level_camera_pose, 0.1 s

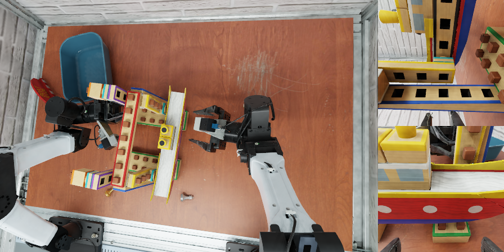R -81 598 56, -95 28 17, 17 0 98, 78. L -268 578 111, 100 2 8, -1 100 -4, 16. Camera 696, -16 98 10, 99 17 0
R480650264405528517517500598078 L433645278600502508499600496016

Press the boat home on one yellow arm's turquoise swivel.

R480649264405526515516500599079 L434646277599500511500600498016
